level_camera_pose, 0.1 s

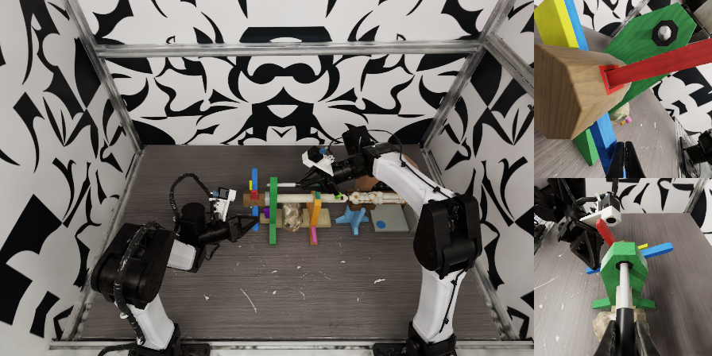R 101 677 528, -88 47 -1, -1 0 100, 15. L -40 759 461, 90 17 41, 40 -70 -58, 0. Camera 882, 0 78 63, 100 0 0
R525669382412547499499500600015 L490690365590517541540430442000

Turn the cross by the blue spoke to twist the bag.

R525669382412547499499500600000 L490694365590517539539428442000
